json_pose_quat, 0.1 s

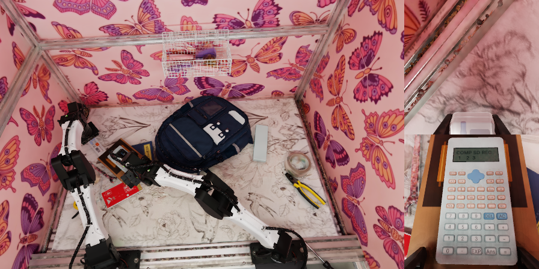R 350 251 41, 44 50 -75, 74 -67 -1, 93. L 549 498 15, 25 21 -95, 65 -76 0, 40. Camera -96 -45 983, 54 -1 -84, -5 -100 -3
{"right": {"position": [0.350, 0.251, 0.041], "rotation": [0.149, -0.855, -0.377, -0.324], "gripper": 0.093}, "left": {"position": [0.549, 0.498, 0.015], "rotation": [0.058, -0.925, -0.343, -0.154], "gripper": 0.040}}

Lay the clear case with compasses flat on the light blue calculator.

{"right": {"position": [0.347, 0.242, 0.071], "rotation": [0.148, -0.859, -0.369, -0.322]}, "left": {"position": [0.547, 0.498, 0.051], "rotation": [0.057, -0.924, -0.341, -0.161], "gripper": 0.035}}
